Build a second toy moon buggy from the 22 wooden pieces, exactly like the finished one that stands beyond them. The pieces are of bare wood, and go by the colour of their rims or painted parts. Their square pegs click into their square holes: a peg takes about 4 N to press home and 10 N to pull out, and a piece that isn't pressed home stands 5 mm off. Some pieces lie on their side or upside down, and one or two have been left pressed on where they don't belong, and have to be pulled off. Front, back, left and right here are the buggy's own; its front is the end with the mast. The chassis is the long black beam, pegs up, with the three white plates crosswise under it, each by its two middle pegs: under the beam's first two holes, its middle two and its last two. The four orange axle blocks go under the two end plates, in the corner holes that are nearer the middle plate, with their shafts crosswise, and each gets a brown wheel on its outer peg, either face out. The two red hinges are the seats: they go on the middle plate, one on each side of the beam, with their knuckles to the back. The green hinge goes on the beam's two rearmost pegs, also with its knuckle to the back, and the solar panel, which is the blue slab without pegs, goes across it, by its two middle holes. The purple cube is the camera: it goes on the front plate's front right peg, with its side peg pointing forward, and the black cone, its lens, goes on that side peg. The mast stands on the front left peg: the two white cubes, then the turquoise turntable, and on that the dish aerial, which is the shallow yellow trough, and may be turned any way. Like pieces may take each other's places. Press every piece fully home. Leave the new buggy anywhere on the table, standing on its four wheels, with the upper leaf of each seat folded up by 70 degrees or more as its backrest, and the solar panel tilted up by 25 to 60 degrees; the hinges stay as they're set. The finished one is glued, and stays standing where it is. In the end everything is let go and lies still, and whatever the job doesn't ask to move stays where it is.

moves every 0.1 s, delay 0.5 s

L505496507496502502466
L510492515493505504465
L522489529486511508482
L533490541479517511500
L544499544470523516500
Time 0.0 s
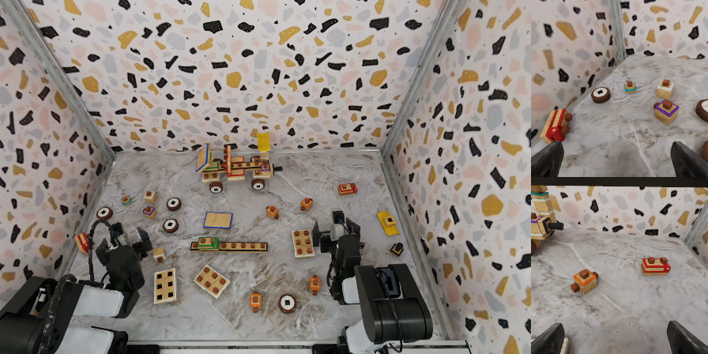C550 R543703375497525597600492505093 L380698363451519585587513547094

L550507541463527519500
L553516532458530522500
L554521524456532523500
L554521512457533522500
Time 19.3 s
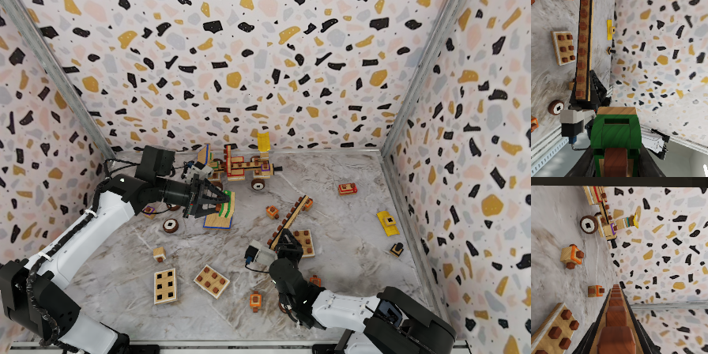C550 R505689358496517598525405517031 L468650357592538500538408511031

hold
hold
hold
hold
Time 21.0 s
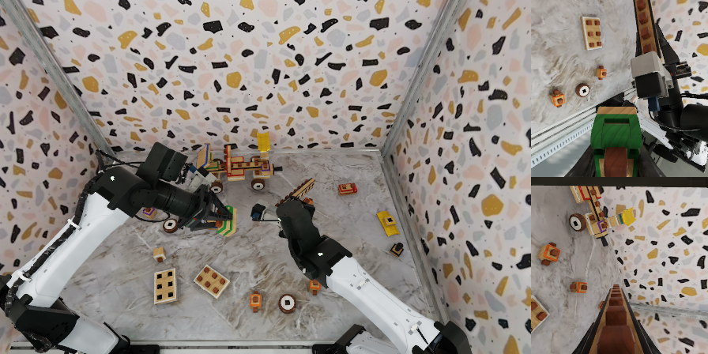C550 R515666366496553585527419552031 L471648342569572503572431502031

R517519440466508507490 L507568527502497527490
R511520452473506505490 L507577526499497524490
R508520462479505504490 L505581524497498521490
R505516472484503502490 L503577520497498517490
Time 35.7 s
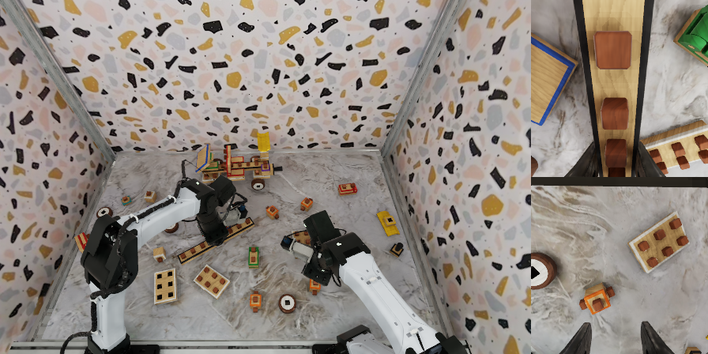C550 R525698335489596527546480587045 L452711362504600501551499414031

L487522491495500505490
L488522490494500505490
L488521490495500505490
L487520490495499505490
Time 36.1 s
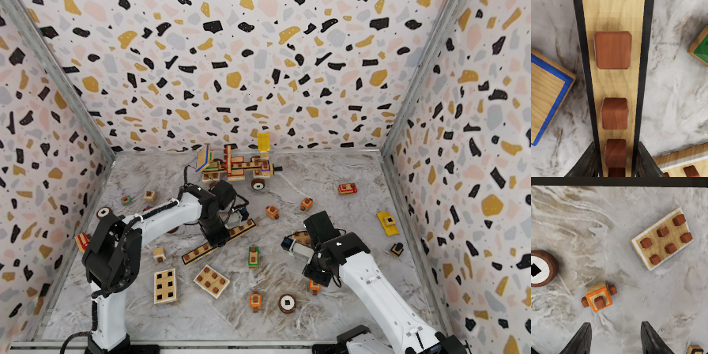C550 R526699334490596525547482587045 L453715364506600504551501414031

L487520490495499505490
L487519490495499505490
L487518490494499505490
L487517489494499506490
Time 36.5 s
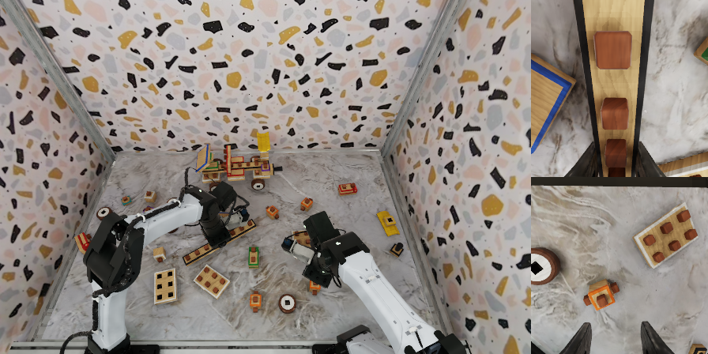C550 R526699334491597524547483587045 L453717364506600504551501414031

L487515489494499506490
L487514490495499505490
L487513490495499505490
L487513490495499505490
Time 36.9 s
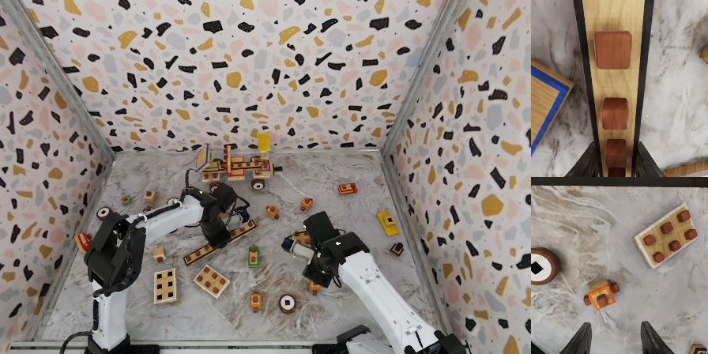C550 R526699334490597524547483587045 L453719364506600505551501414031

L488511491495499505490
L490508492496500504490
L494504495497500502490
L495503496
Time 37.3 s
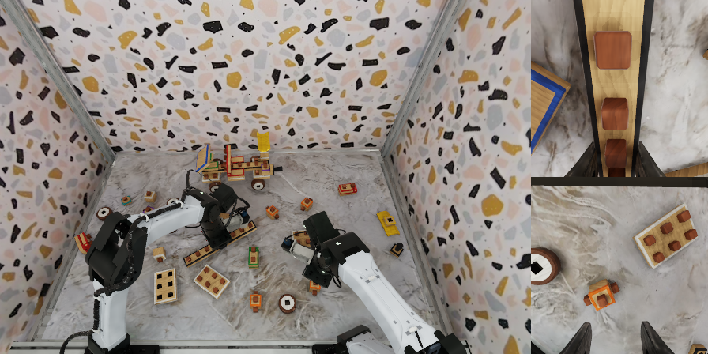C550 R526699334490597524547483587045 L453720364505600504551501414031

L498502497
L499501498
hold
hold
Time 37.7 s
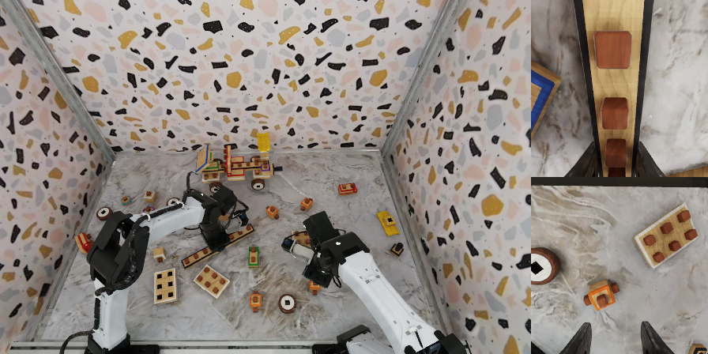C550 R526699334491597524547483587045 L451722363502600501551500414031

hold
L501500500500500500515
L501500500500500500515
L501500500500500500514
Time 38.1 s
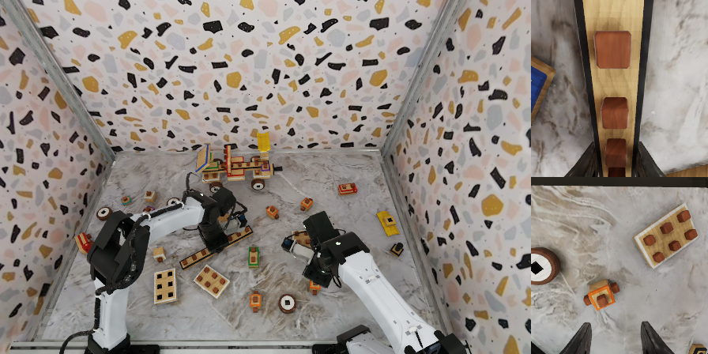C550 R526699334491597524547483587045 L450722362501600500551499414031

hold
hold
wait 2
L501489500
L501479501
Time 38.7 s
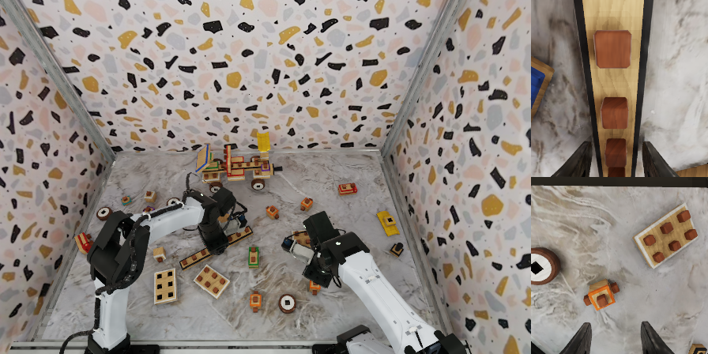C550 R526699334491597524547483587045 L450722362501600500551499414045

L502457502
L503437504502499498500
L486431493503485498500
L467432478502470499500
L451445464501458499500
L446460459500451500500
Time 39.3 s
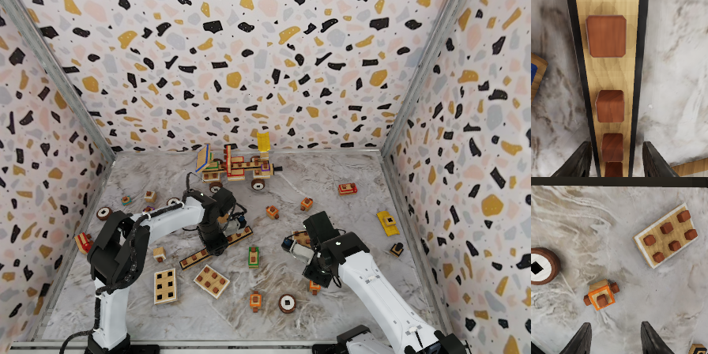C550 R526699334491597524547483587045 L449720361499600497551498414045

L448477456499448500540
L452486457499446500540
L456493457501446500527
L459497457502446499507
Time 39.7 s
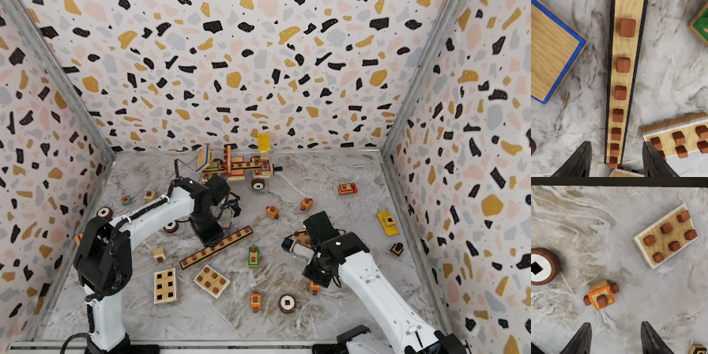C550 R526699334490597524547483587045 L443702358501600500567499425045

L466503462503451499500
L471507468503455499500
L483515481503467499500
L491521491503477499500
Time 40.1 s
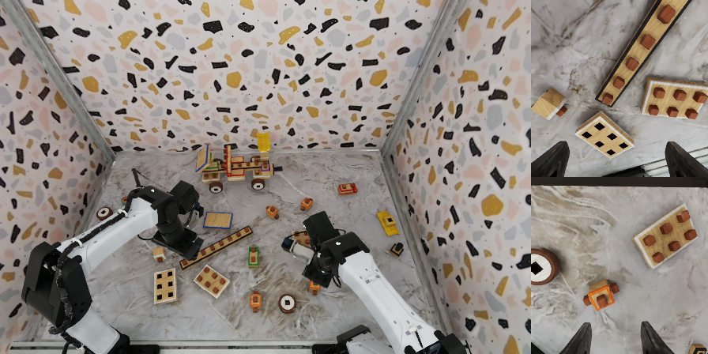C550 R526699334490597524547483587045 L427698343500600498594499467087

L498522500504486499500
L501519505505492498500
L502509508506495498500
L502503508505496498500
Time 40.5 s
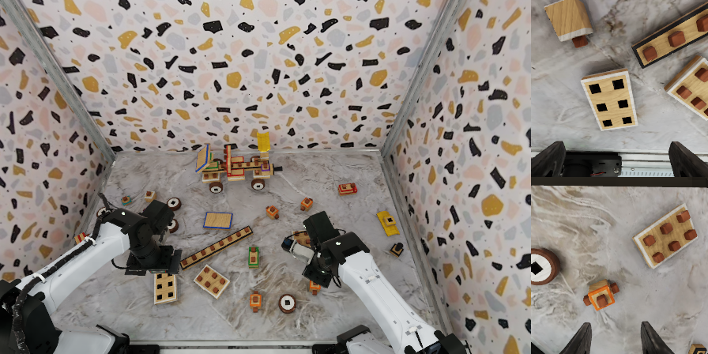C550 R526699334490597524547483587045 L416701330500600497599501510090

L502499507504497498500
L501498505503497499500
L500498503503498499500
L500498503502498499500
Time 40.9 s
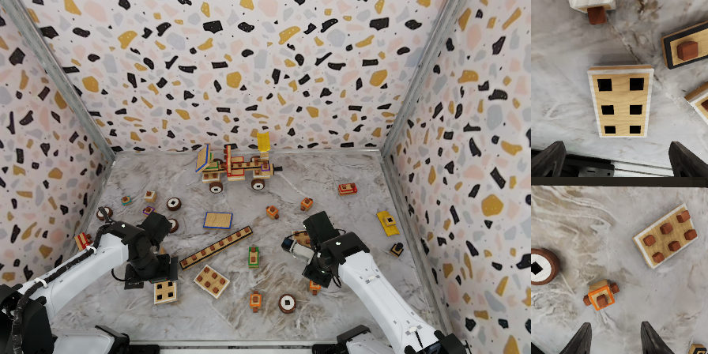C550 R526699334490597524547483587045 L415708328500600496598501520090

L500498502
L500498501
hold
hold
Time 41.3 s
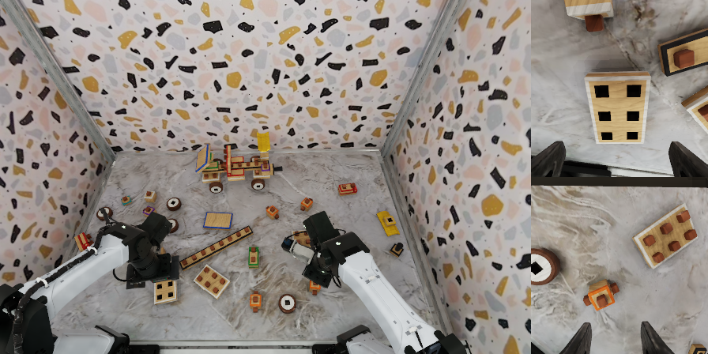C550 R526699334490597524547483587045 L415708329500600498598500521090

hold
hold
hold
L501508500
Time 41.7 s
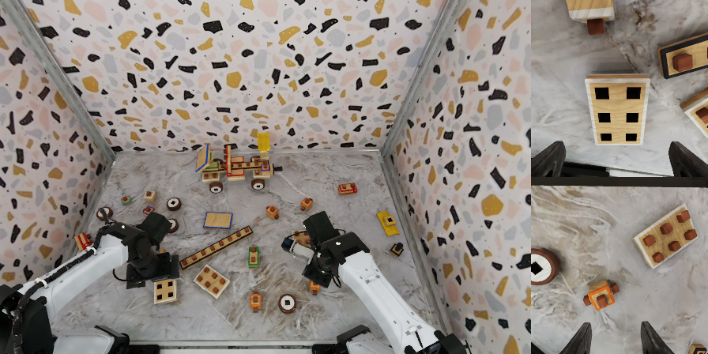C550 R526699334490597524547483587045 L415708330501600500598499522090

L502516501
L502525502501500500500
L503530504
L503529504
L504525506
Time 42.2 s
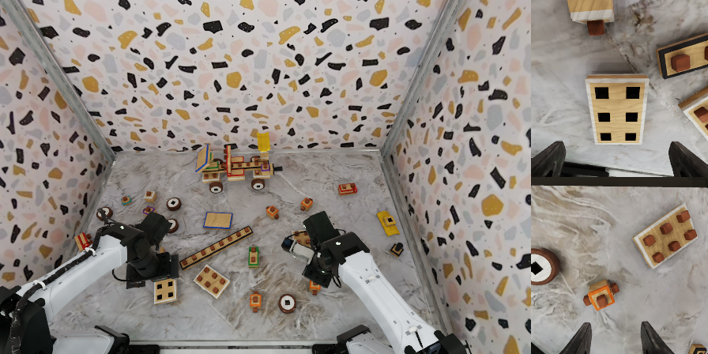C550 R526699334490597524547483587045 L415708330501600500597499522090

L504518507
L503513506
L503508504
L502505503
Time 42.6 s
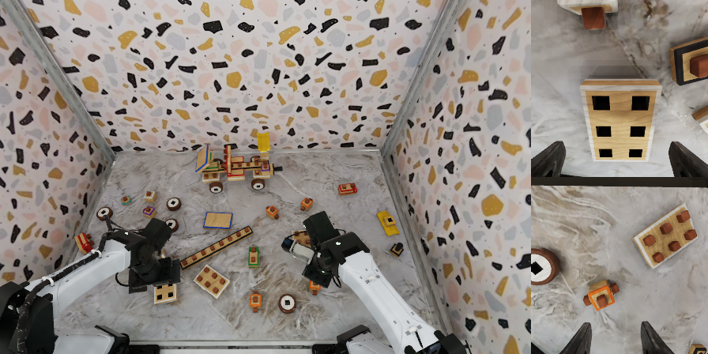C550 R526699334490597524547483587045 L414716329501600499597500523090

L502504501500501500488
L501503500499501500488
L501503499499501501494
L501503499
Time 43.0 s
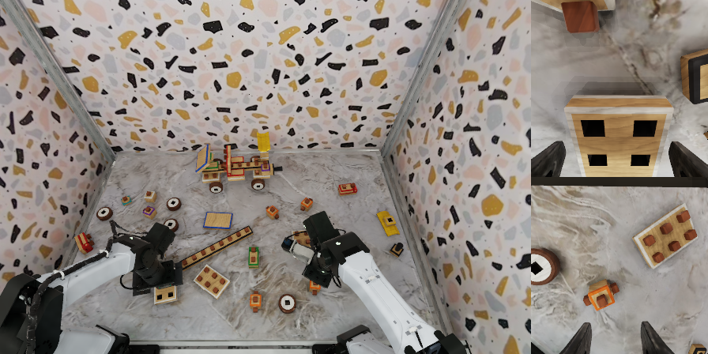C550 R526699334490597524547483587045 L415720330502600501597498523090

L501503499
hold
L500501500500500500492
L500500500500500500492
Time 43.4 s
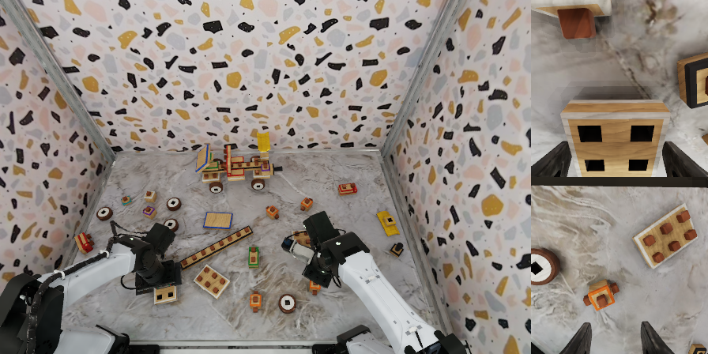C550 R526699334490597524547483587045 L415721330502600502597498523079

L499500500499500500495
hold
hold
hold
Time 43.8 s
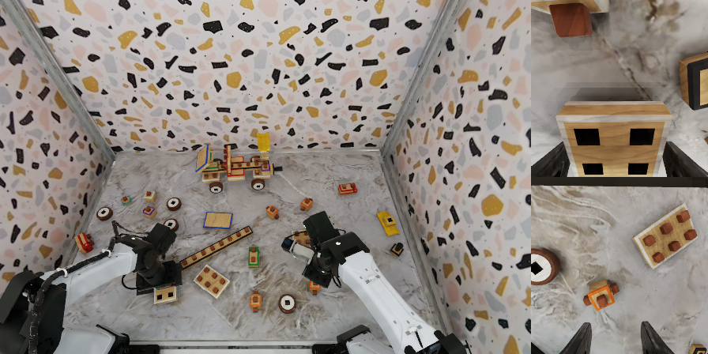C550 R526699334490597524547483587045 L415721330502600501597498523076

L501499500500500500460
L501499500500500500460
L500499500500500500460
L500499501500500500460
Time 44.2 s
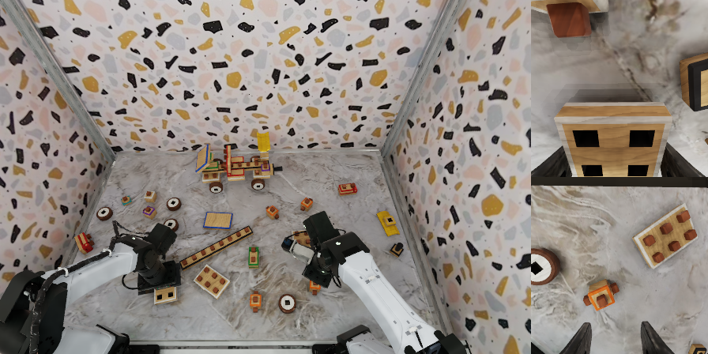C550 R526699334490597524547483587045 L415722330502600501597498523071

L500499500500500500460
hold
hold
hold
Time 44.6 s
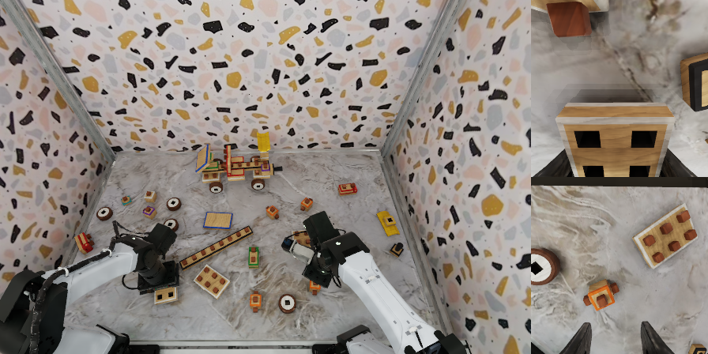C550 R526699334490597524547483587045 L415722330501600501597498523063

hold
hold
L501499501
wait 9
R491498504502499505540 L501489503
R482496508504499511540 L501478504
R464489514508497522526 L502457507
R448482518511496532507 L502441506
R435471518514492541500 L508430506502503497490
R427463515514488546500 L512427504503505494490
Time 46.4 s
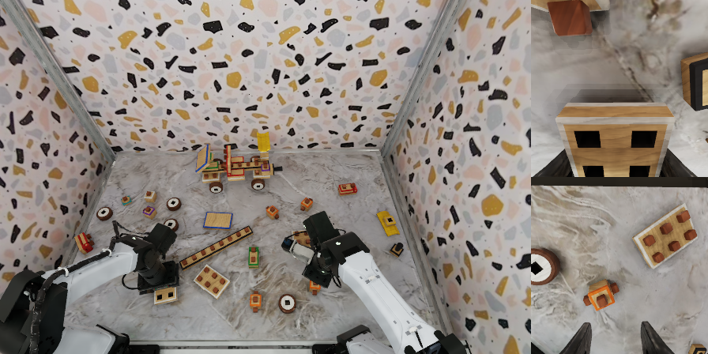C550 R526699334490596524547483587065 L415721330501600500597499523063

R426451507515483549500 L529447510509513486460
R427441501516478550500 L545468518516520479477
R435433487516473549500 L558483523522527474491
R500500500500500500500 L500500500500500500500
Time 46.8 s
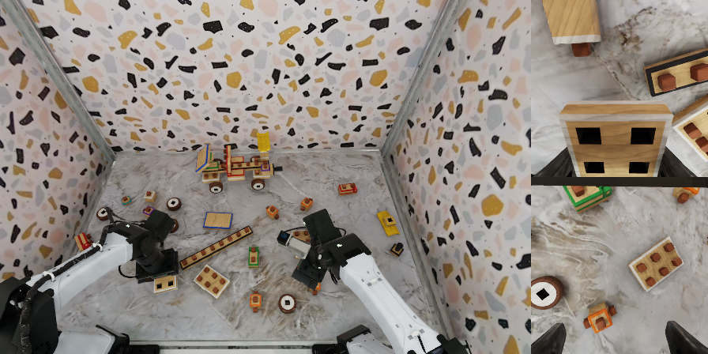C550 R515694340468588535548483586091 L418703337504600506597495523042

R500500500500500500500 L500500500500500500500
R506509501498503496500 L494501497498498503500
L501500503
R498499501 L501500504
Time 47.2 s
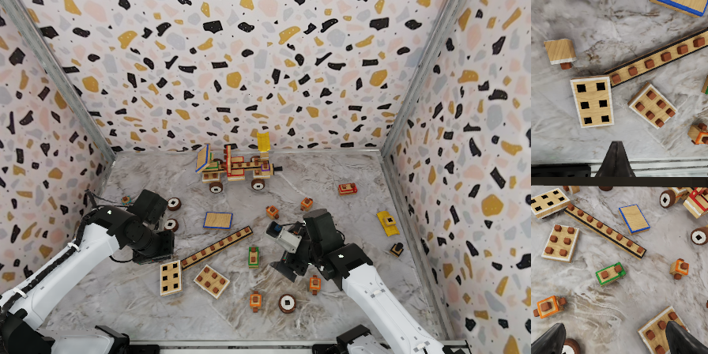C550 R496681342429560538540489591091 L428689341522596518597477508000

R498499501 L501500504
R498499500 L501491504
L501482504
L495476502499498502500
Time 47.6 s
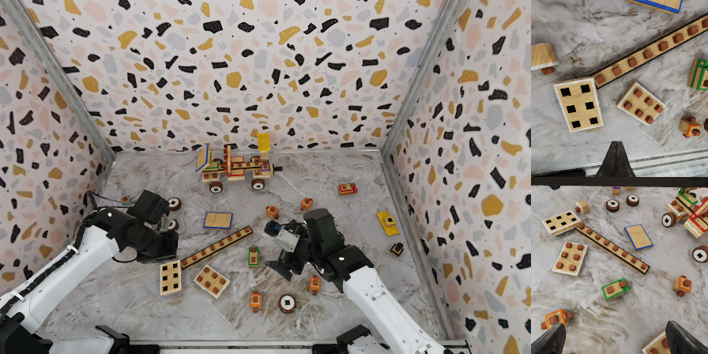C550 R496681342430561539541489591091 L428689340522596516597477508000

L488477498495496506500
R499502499 L475505491487492513500
L464532485482489518500
L466553484482490517500
L473562486486492514500
L483556492493495509500
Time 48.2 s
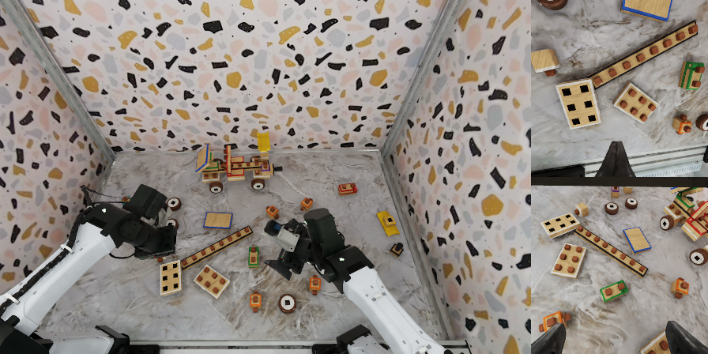C550 R496681342430559540541488590091 L429681341522596518597477508000

L491548500499497505500
L495536505502498502540
L497528506503499501540
L497519505502499501540
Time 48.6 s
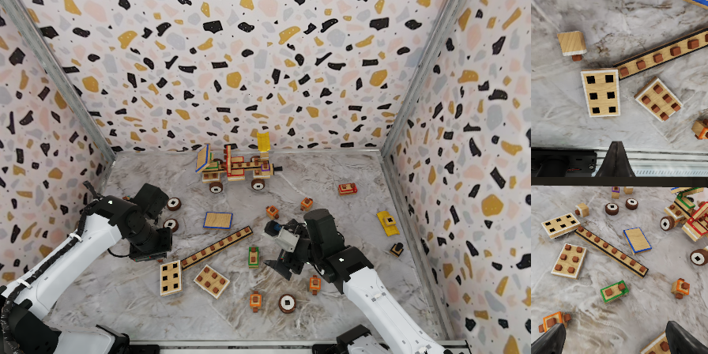C550 R496681342429559539541488591091 L420692337506600502598494519000

L497513503501499501540
L496509502500499502540
L495509499499499502526
L495509498498499502510
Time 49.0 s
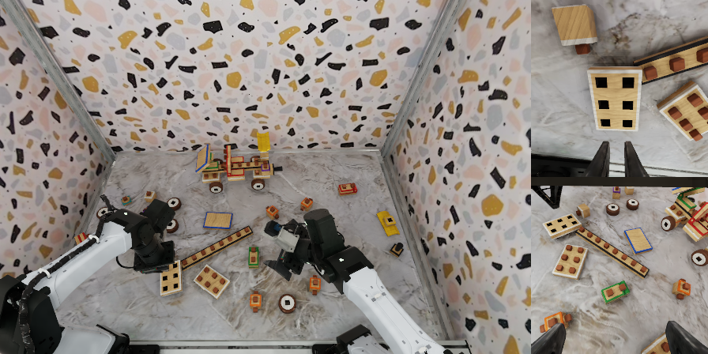C550 R496681342429559539540489591091 L419703336503600501598497520038

L495509497
L495508497
L496505498
L498501500
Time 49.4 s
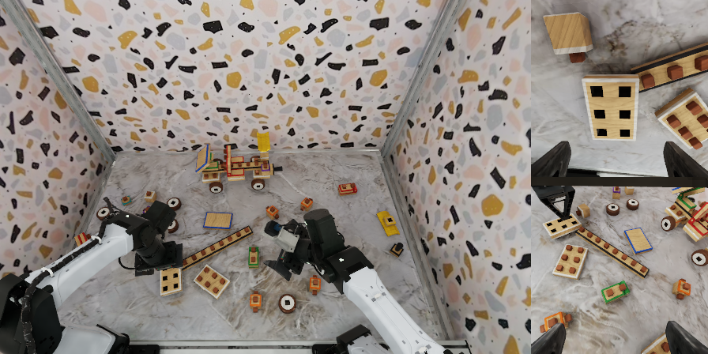C550 R496681342429559539540489591091 L419704337504600503598496520088

hold
hold
hold
L501507499
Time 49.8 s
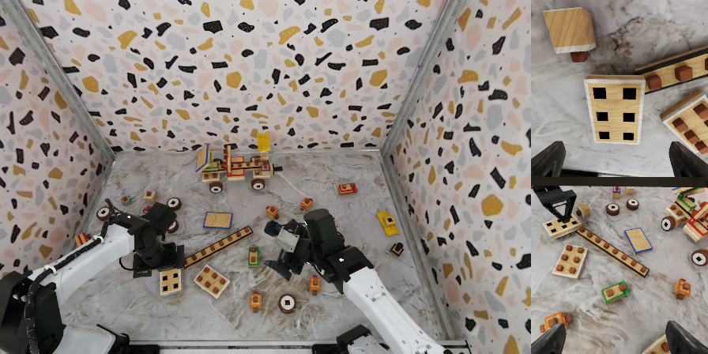C550 R496681342429559539540489591091 L418707337502600501598498521091

L502515499
L502525498499500501500
L503529499
L503527501
L504522503
L505515504
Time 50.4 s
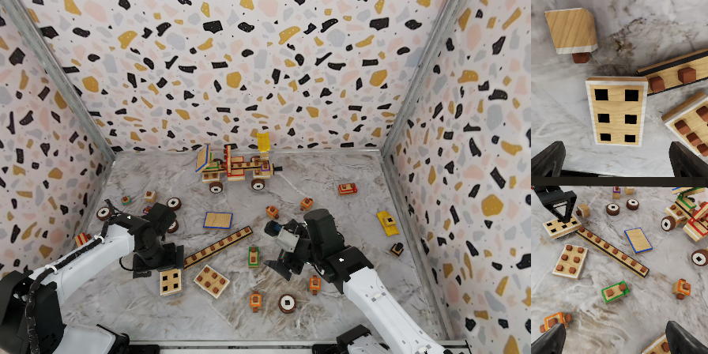C550 R496681342429559539540489591091 L418708337502600501598498521091

L505511504
L504507502
L504504501
L503501500500501500488
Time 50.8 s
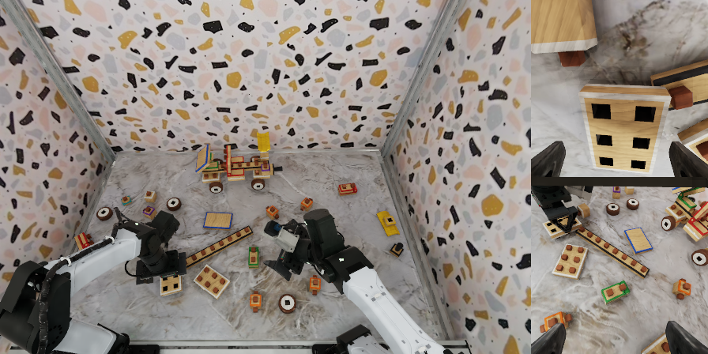C550 R496681342429559539540489591091 L417717335500600498597500522091

L503501499500501500488
L503500499500501500493
L503500499
L502500499
